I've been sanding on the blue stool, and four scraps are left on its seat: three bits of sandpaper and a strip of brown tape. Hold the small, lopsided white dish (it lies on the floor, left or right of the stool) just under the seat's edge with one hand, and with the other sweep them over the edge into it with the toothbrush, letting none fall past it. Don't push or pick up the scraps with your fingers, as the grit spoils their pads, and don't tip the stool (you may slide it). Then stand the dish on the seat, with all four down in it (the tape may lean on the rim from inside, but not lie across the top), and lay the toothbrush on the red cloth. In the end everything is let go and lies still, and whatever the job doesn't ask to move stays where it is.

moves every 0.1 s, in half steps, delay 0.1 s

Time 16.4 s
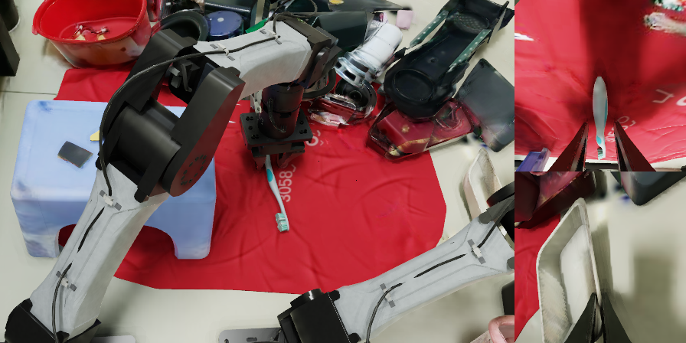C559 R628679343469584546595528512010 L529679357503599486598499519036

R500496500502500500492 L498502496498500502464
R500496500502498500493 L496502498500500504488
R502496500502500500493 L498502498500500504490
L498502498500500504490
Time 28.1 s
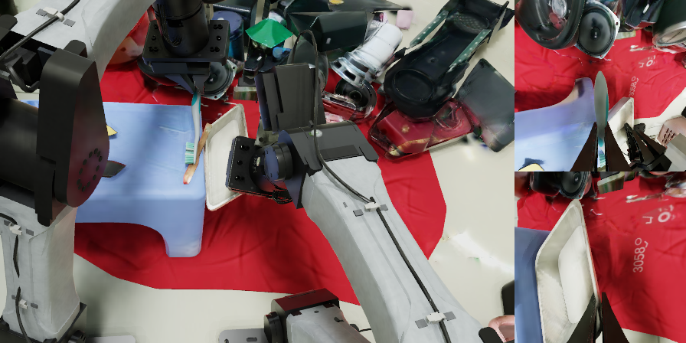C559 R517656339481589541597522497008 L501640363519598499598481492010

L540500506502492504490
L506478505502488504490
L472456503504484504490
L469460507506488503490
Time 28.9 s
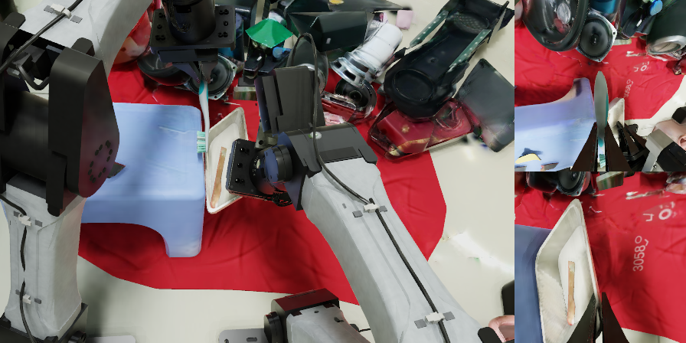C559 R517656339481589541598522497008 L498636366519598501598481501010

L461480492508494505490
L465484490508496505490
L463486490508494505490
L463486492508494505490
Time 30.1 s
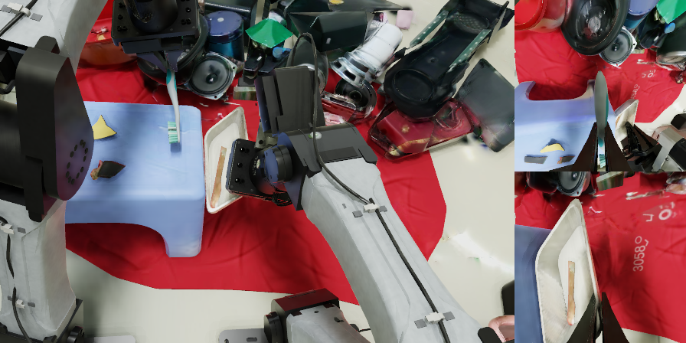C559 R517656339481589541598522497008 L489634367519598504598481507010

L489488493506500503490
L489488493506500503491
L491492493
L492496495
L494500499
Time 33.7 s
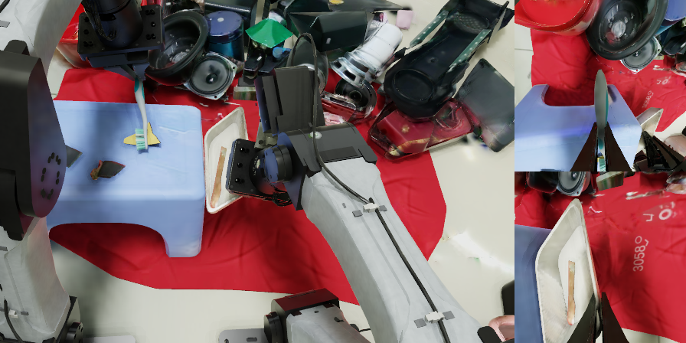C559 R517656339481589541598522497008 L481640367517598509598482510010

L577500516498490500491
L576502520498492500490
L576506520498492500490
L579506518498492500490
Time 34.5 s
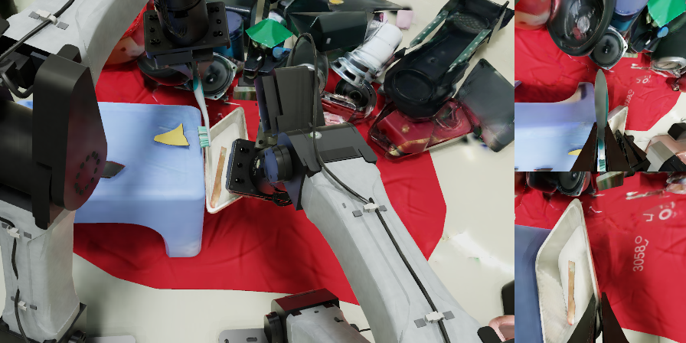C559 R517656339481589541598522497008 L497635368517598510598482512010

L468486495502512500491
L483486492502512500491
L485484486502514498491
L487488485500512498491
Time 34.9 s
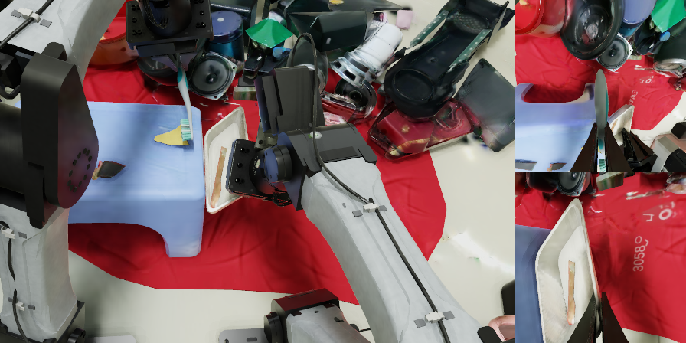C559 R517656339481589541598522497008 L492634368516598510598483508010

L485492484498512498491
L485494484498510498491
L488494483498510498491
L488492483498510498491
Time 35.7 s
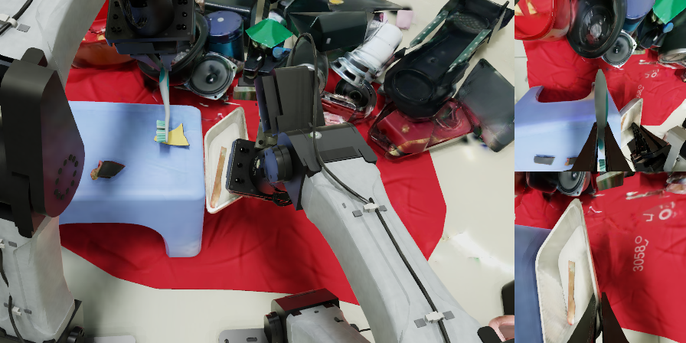C559 R517656339481589541598522497008 L487633366516598510599484500010

L505496490
L505496490
L505496492
L503496494
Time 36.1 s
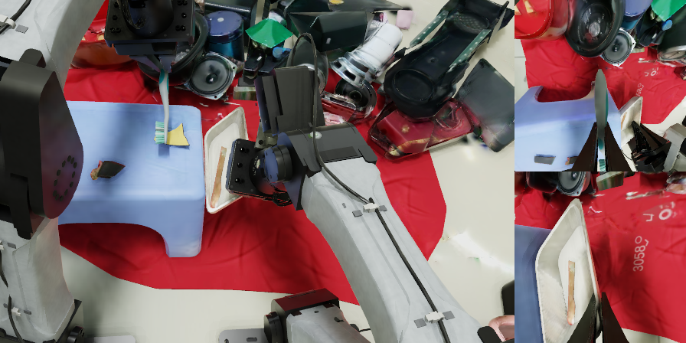C559 R517656339481589541598522497008 L487633366517598510599483499010

hold
hold
hold
hold
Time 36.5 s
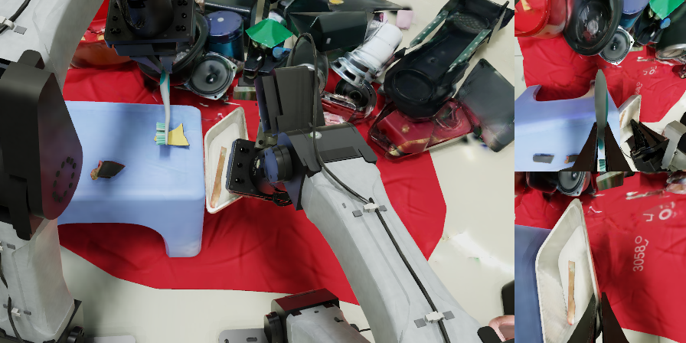C559 R517656339481589541598522497008 L488632365518598509598482499010

L473508513505490509491
L445514527509484515491
L430518535512478521491
L440528532510482519491
L458536522507486513491
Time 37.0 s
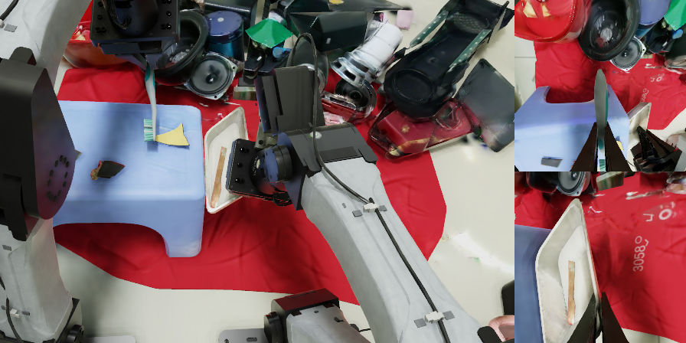C559 R517656339481589541598522497008 L481634368513598513599486505010

L479532514503490508491
L489522507501492506491
L503510508501494506491
L511506509504496504491
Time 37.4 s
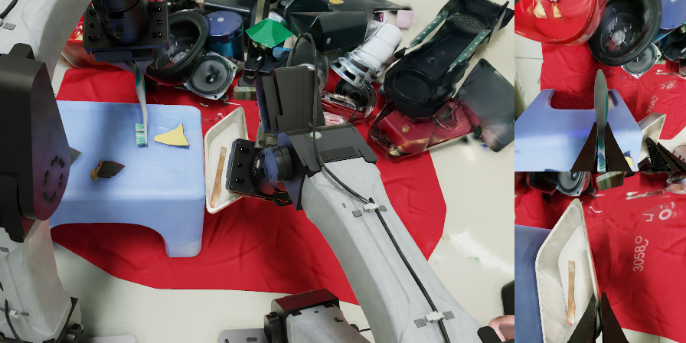C559 R517656339481589541598522497008 L478639369510598514599489508010

L521506510504496504491
L531506511504496504491
L543508510
L545508513502496504491
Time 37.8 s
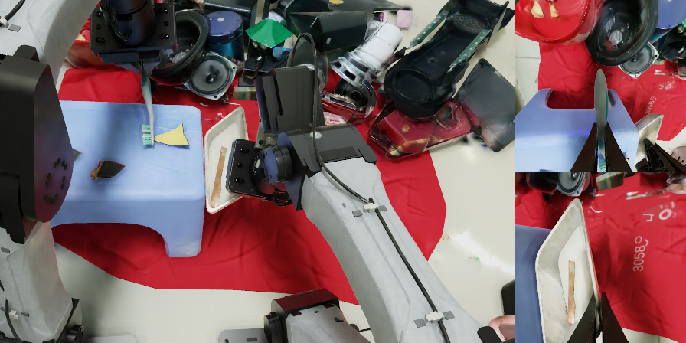C559 R517656339481589541598522497008 L482639369510598515599489508010

L547508517502494504491
L550508523502494504491
L550512525502494504491
L550514523502494504491
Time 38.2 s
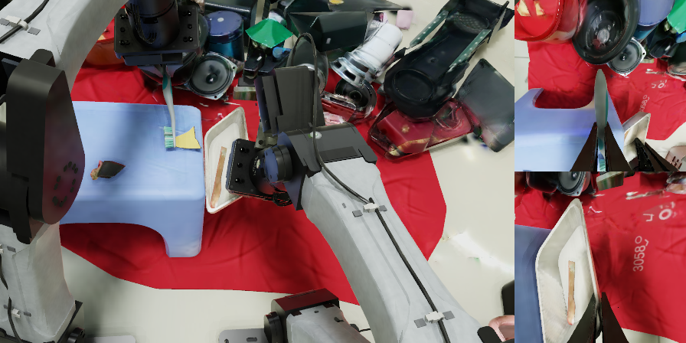C559 R517656339481589541598522497008 L488639369510598515599489507010

L552514521501494506491
L554514522501494506491
L554512520499494506491
L550512519499492506491
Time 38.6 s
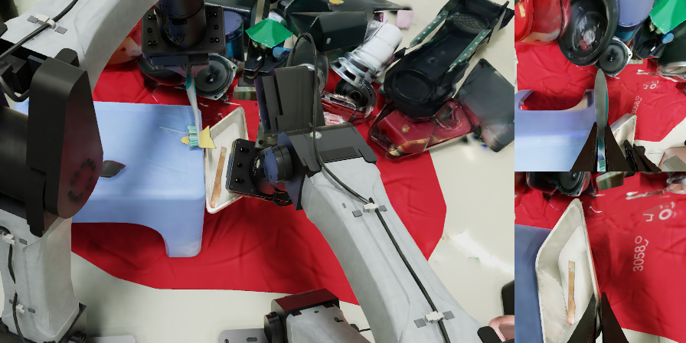C559 R517656339481589541598522497008 L496639370510598516599489507010

L523488514502494504491
L495464510502498504491
L470464501504502504491
L462480498506506503491
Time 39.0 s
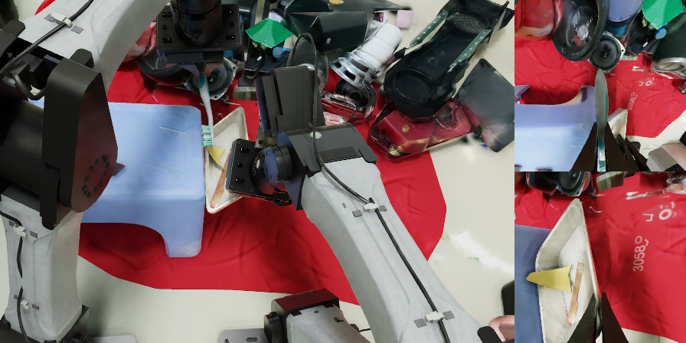C559 R517656339481589541598522497008 L499635368509599514599490507010

L457492490504508504491
L471494491504508502491
L479496492504508502491
L479500492502508502491
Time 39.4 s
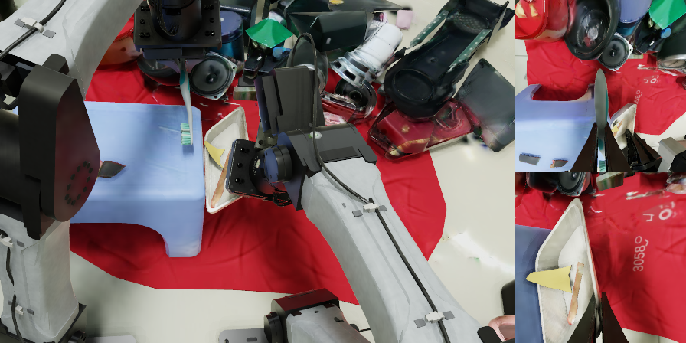C559 R517656339481589541598522497008 L493633366509599514599491505010

L479502494504506502491
L482500498504506500491
L486498497504506500491
L486500499502506500491
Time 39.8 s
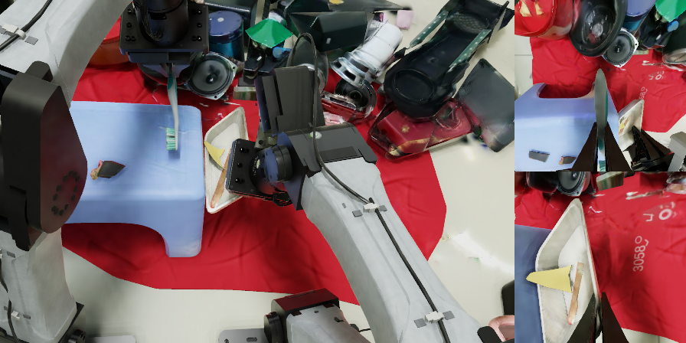C559 R517656339481589541598522497008 L489633364508599514600491502010

L488500499
L488500499
L492502499
L498502502
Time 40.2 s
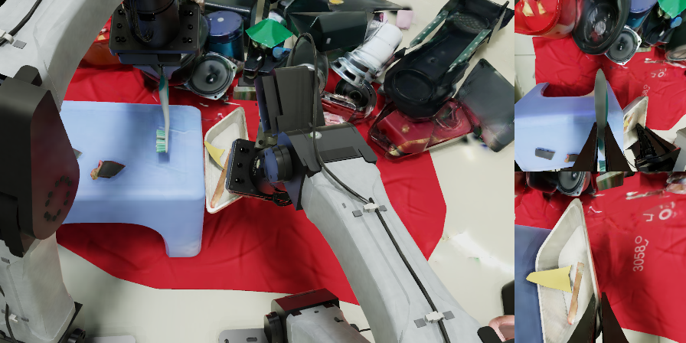C559 R517656339481589541598522497008 L487633363509599514600491501010

L501502506
L501502506
L501502506
L501502506
L501502506
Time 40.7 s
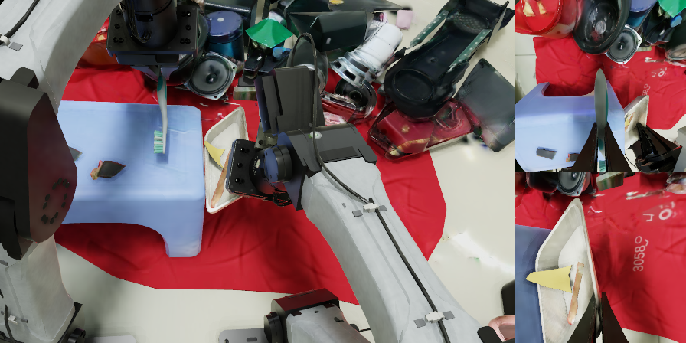C559 R517656339481589541598522497008 L487633363509599514600491500010

L500502504
hold
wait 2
L475504489502516500491
L450508479504528500491
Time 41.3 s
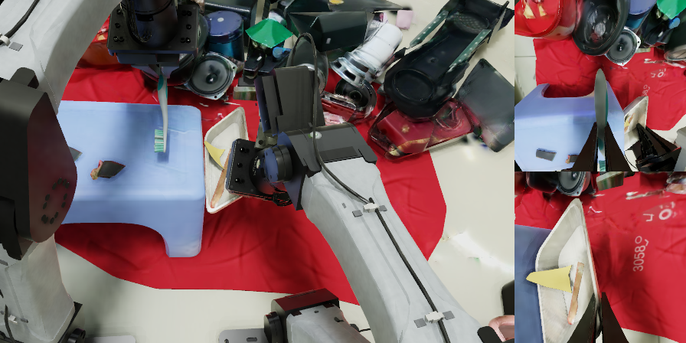C559 R517656339481589541598522497008 L486633363509598515600491499010

L431504469504540500491
L431496467506548499491
L450504475506546499491
L467514485504540498491
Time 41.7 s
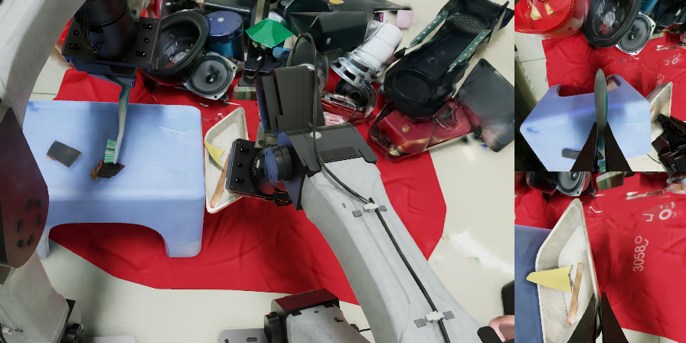C559 R517656339481589541598522497008 L473634359511598515598492483010

L489522491502530498491
L501524494500518496491
L511518493500510496491
L513512493500506496491
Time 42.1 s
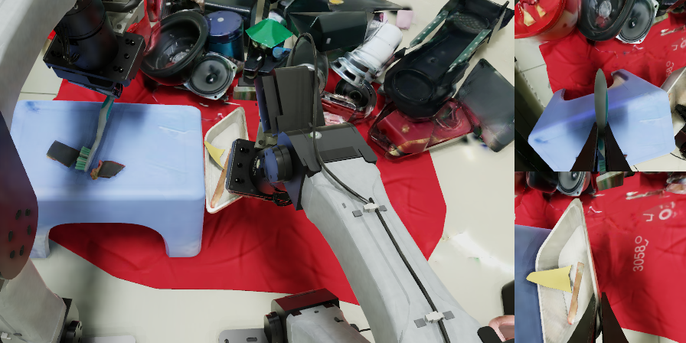C559 R517656339481589541598522497008 L471639358513598515596492472010

L513506491500494496491
L513510489496486498491
L507510489496474498491
L503510486494464497491
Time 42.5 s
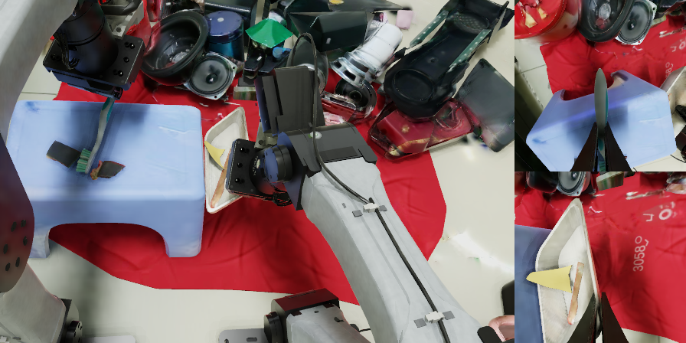C559 R517656339481589541598522497008 L471638357513598517596492474010

L499506486496458498491
L497504488498456500491
L495502489498454500491
L493500489498452500491
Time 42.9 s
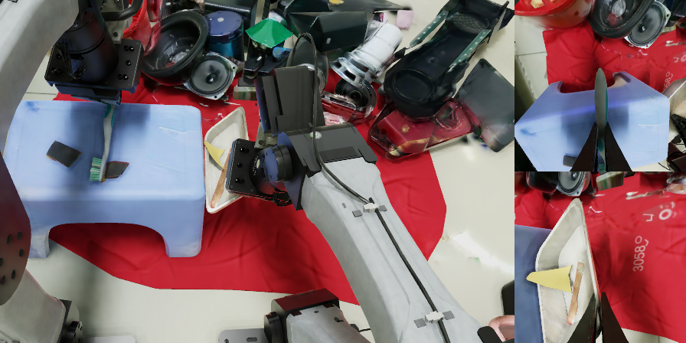C559 R517656339481589541598522497008 L471639355511598518599490492010

L493500489500448500491
L495500487500446502491
L519498494500460502491
L538500504500476502491
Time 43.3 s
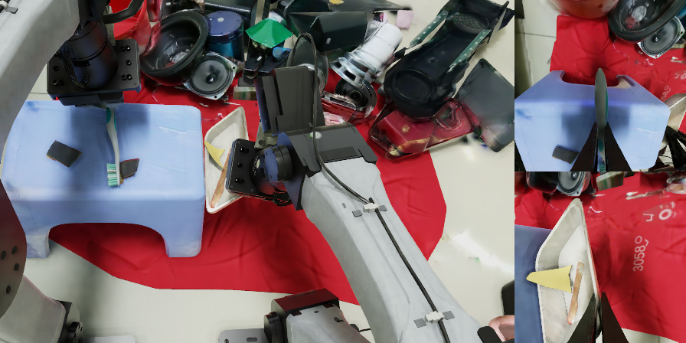C559 R517656339481589541598522497008 L471640354507598519598490514010

L559500512500490502491
L568500519500496502491
L576500526
L578498528
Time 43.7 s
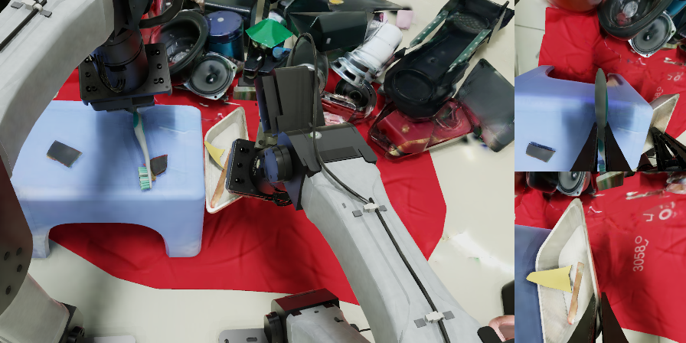C559 R517656339481589541598522497008 L482640354507598518598490516010

L576496528504492502491
L576496528504492502491
L574498525504492502490
L576498526502490502490
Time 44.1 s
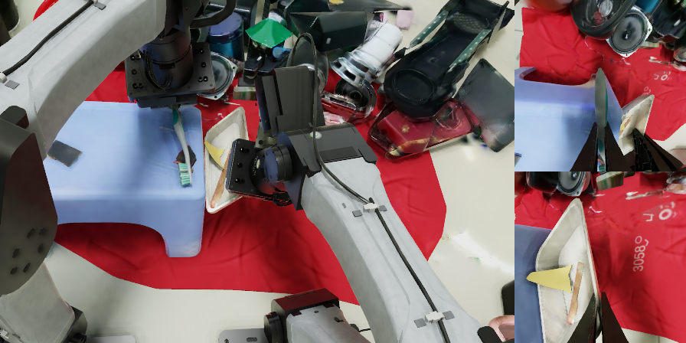C559 R517656339481589541598522497008 L493640356507598518598490515010

L538474522502494502490
L498450520502496502490
L466454519502504502490
L455470526504510500490
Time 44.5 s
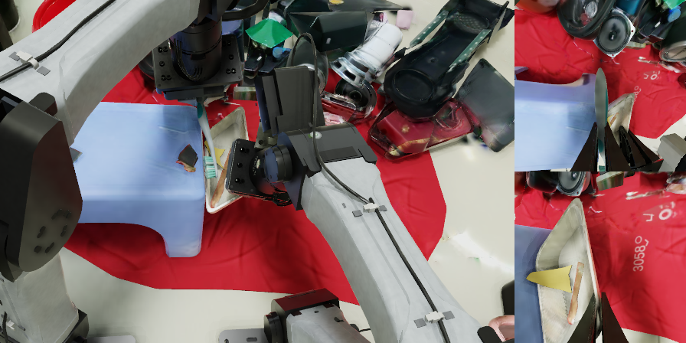C559 R517656339481589541598522497008 L498636357507598518598490515010

L454490518500516502490
L475490510500516500491
L481490504500516500491
L484490502498514500490
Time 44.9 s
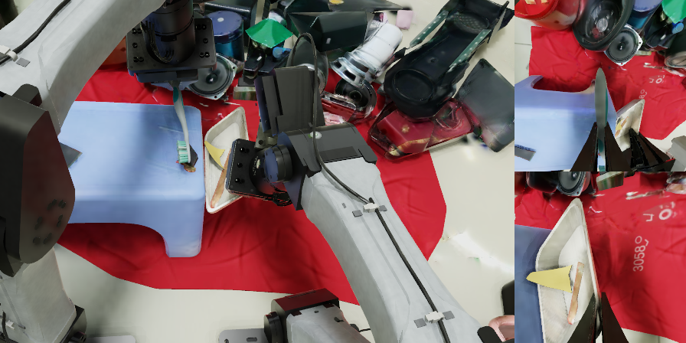C559 R517656339481589541598522497008 L491635361506598518599492511010

L481488504498512500490
L483488504500510498491
L487486507502510498491
L487486507502510498491
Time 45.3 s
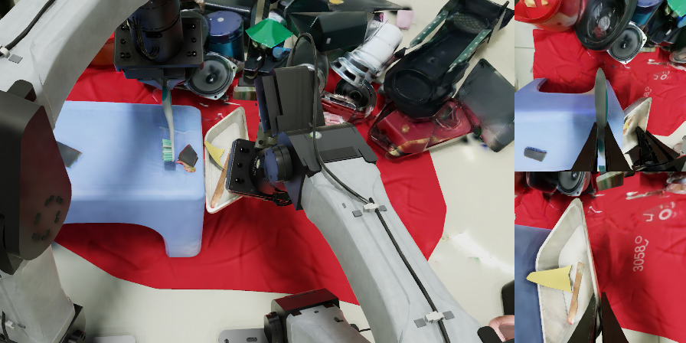C559 R517656339481589541598522497008 L487635361507598516600492506010

L487486505502510498491
L489486505500508498490
L496486504500506498491
L500486502
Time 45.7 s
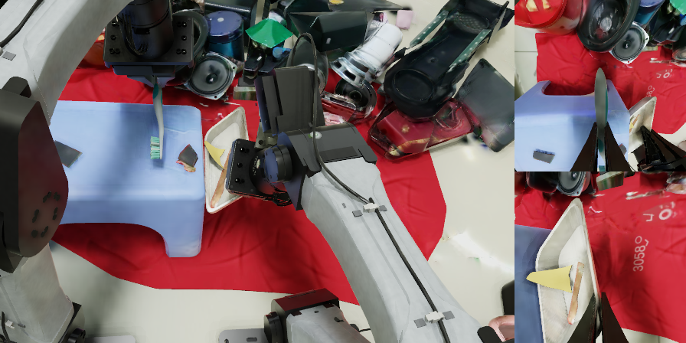C559 R517656339481589541598522497008 L485635361507599516600492503010

L504486504
L504486504
L504486504
L504486504
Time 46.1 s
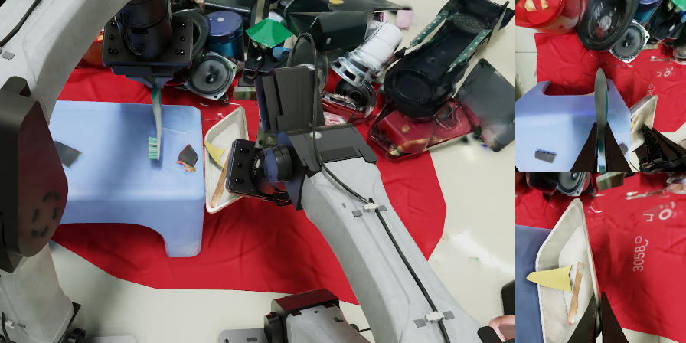C559 R517656339481589541598522497008 L485635361507599515600492501010

L502488504
L502494504
hold
hold
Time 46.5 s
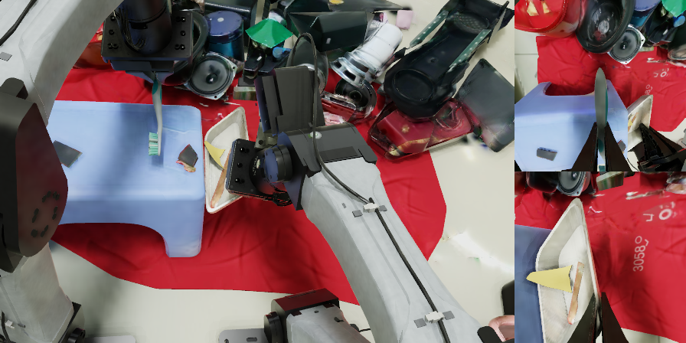C559 R517656339481589541598522497008 L485633362508598517600491501010

hold
hold
L470504503502508500491
L441506508504518500491
L441508504504518500491
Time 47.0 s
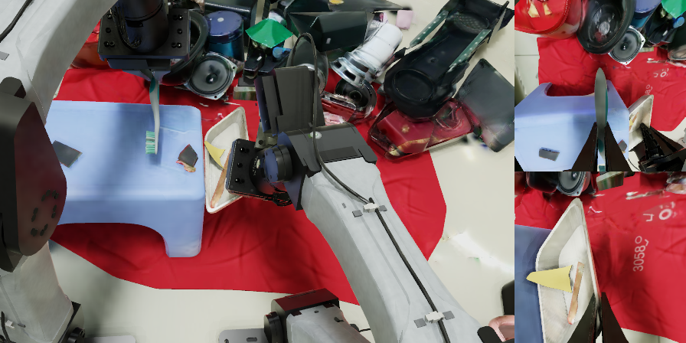C559 R517656339481589541598522497008 L483633363509598517600491500010

L440510498506526501491
L436508496506532499491
L446504495506528499491
L444506496506530499491
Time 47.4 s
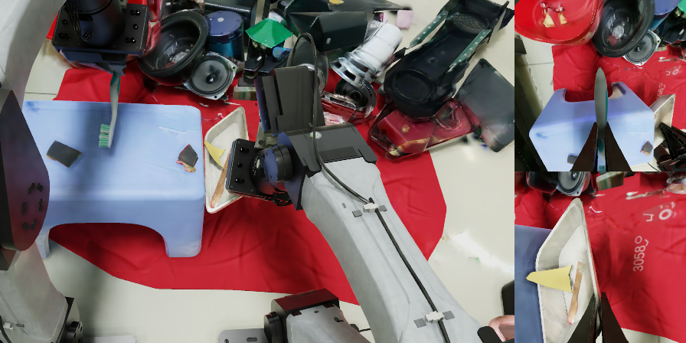C559 R517656339481589541598522497008 L468634365511598518599491491010

L440508498508532499491
L450508497506528499491
L462516494502528500491
L473526493498530500491
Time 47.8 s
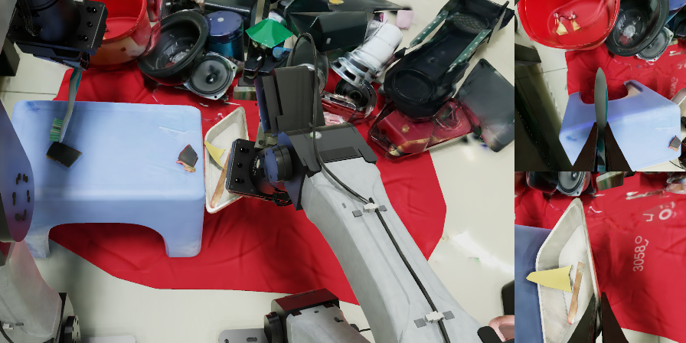C559 R517656339481589541598522497008 L459634366513597520598491480010

L484534494498524500491
L495542493496516498491
L509544491494510497491
L513538489494506497491
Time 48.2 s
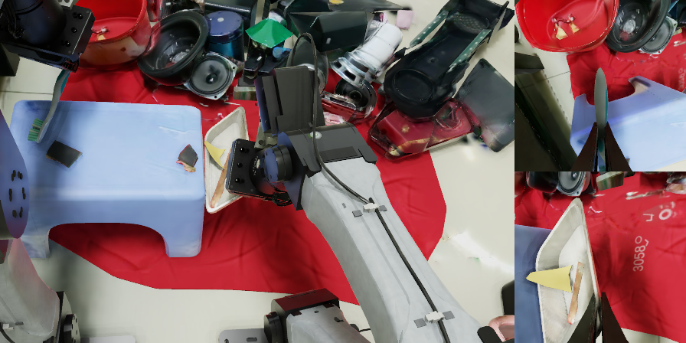C559 R517656339481589541598522497008 L456637366514597520595492471010

L517528488494502497491
L523522486
L526516484496494498491
L530514483498488498491
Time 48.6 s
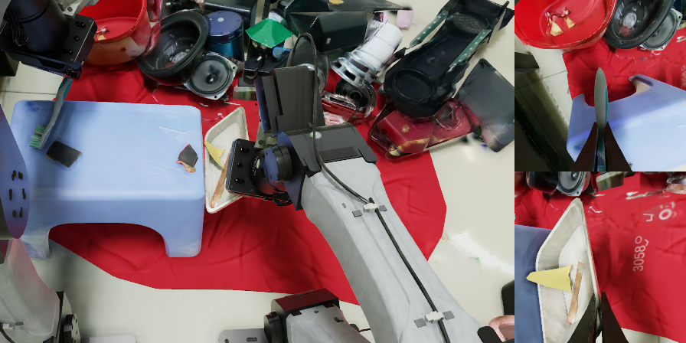C559 R517656339481589541598522497008 L457639365514597518595491471010

L528512479498476498491
L525512474498466498491
L521510474496458500491
L519510474496454500491
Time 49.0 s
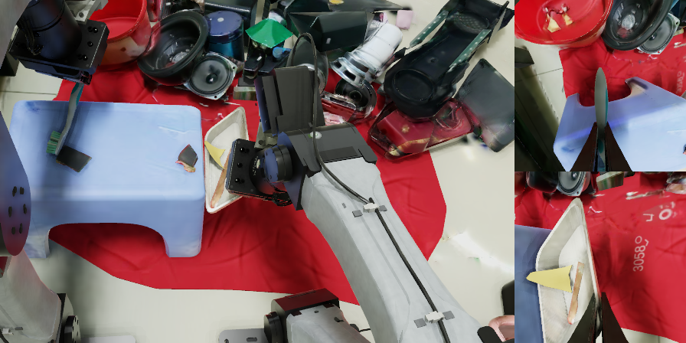C559 R517656339481589541598522497008 L461640364514597520597491480010

L516510478498452500491
L514508479500452502490
L522508482498458502491
L530510485498466502491
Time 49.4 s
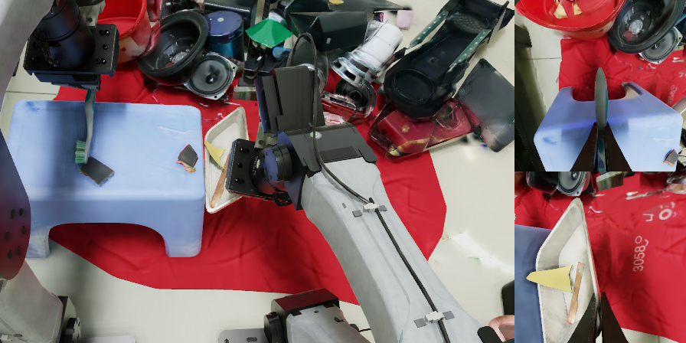C559 R517656339481589541598522497008 L464640362511597522599489499010

L537510490500476502490
L543510492500484502491
L547510493500488502490
L549510495500490502490
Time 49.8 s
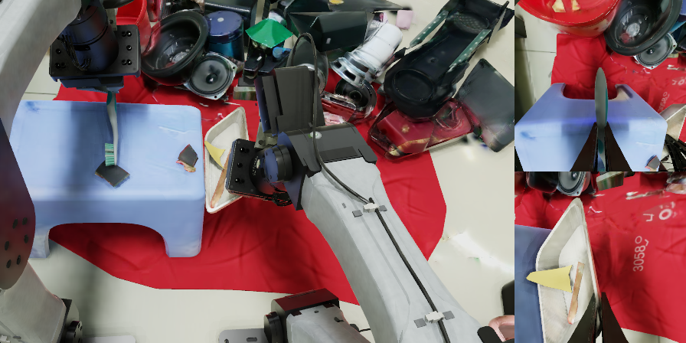C559 R517656339481589541598522497008 L471640361509597522599489508010

L548510499500492504490
L548510503500492504490
L556512508500492502491
L560512508498490502490
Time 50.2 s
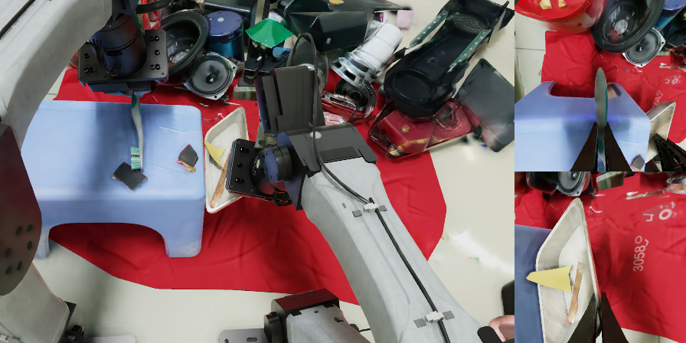C559 R517656339481589541598522497008 L480640360508597522599490508010

L565510511500492502490
L569506513502492502491
L573506511502492502490
L575506512502490504491
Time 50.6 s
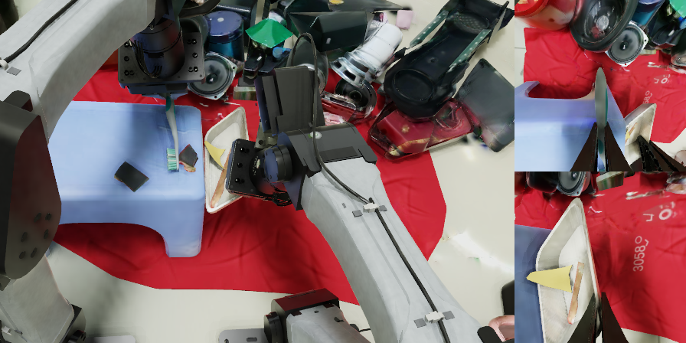C559 R517656339481589541598522497008 L491641361509597521599489508010

L535480512504490504491
L491454509506490505490
L456454516508486505491
L445470523510482505490
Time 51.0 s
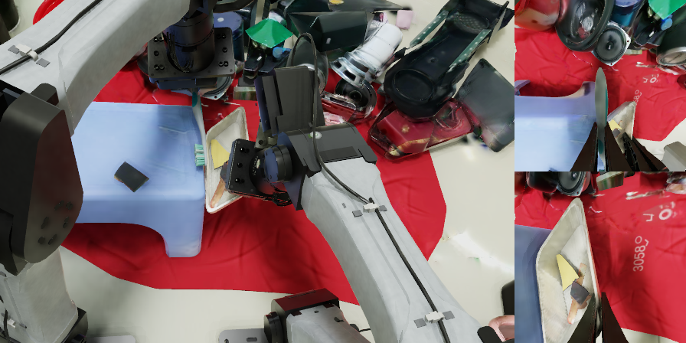C559 R517656339481589541598522497008 L496636362508597522599489510010

L446486519508482505490
L463488510508488505490
L469486507508490505490
L471486507508492505491
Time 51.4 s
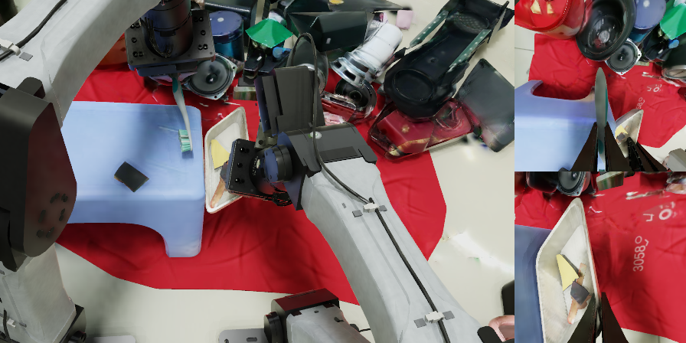C559 R517656339481589541598522497008 L490636365506597523598490517010

L467484507508490503491
L469484507508490503490
L473484505508492503491
L476482504510494503491
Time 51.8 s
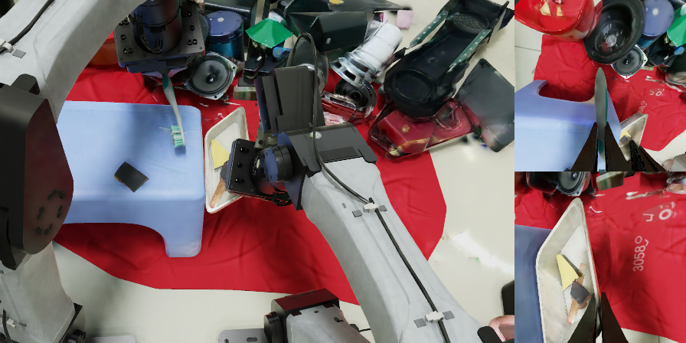C559 R517656339481589541598522497008 L486636366505597523597490521010

L476482504510494505490
L478482504510494505491
L482486502508496505491
L486488503508496503491
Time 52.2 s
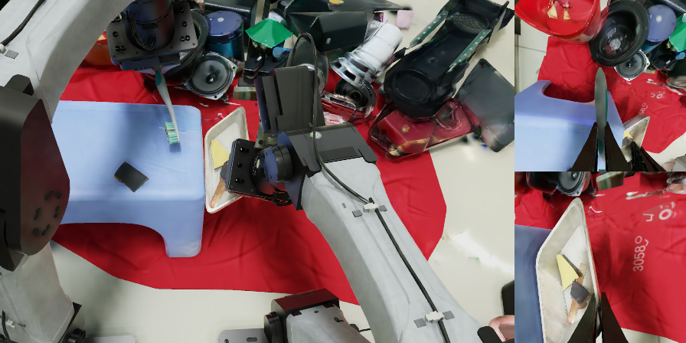C559 R517656339481589541598522497008 L484635367504597524597490523010

L490488501508498503491
L490488501508498503490
L492488501508498503491
L492488499506498503491
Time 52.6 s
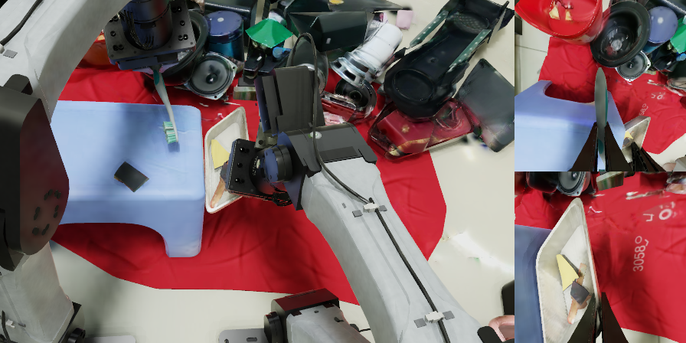C559 R517656339481589541598522497008 L484634367504597525597490523010

L492492497
L494498499
L496504500
L498504498
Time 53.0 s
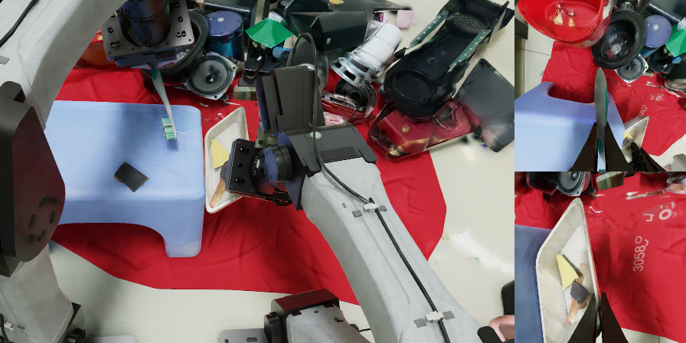C559 R517656339481589541598522497008 L483633367503596527597490523010

L498504498
L500504498
L500504498
L500504498
L500504498
L500504498
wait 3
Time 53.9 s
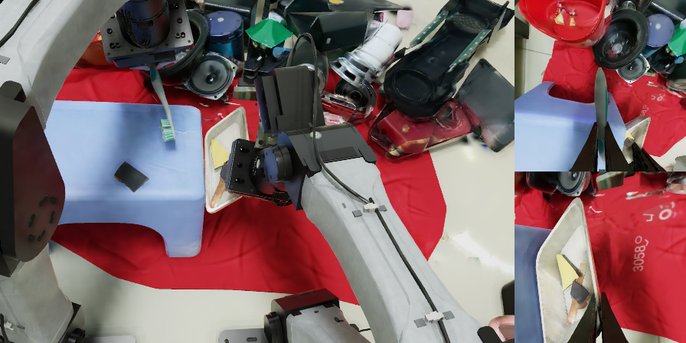C559 R517656339481589541598522497008 L483633367502596527597491523010

hold
L478502482502490500491
L454504461502478502491
L442500452504472502491
L439494452506468501491
L437496451506466501491
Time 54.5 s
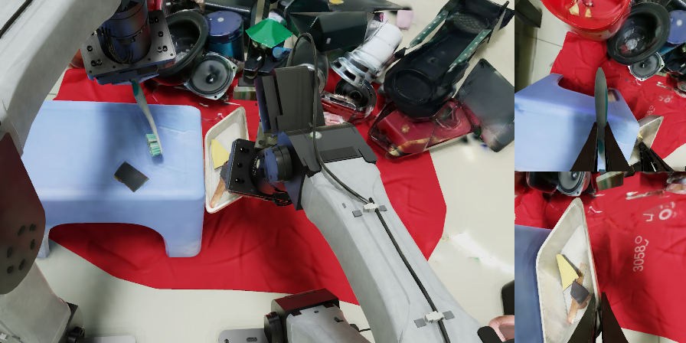C559 R517656339481589541598522497008 L476634360499596527594492532010

L438500454504466502491
L436502453504466502491
L435504451504466502491
L437504451504468502491
